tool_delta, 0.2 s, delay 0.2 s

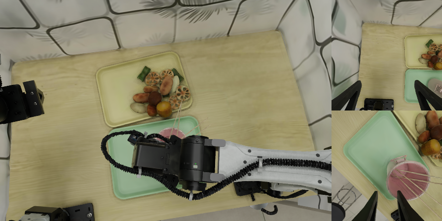R 1 640 54, -21 97 12, 48 -1 88, 35. L -321 494 166, -11 88 45, 97 0 23, 94. Camera 792, 0 96 28, 100 0 0

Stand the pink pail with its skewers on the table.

R495500530500499500499
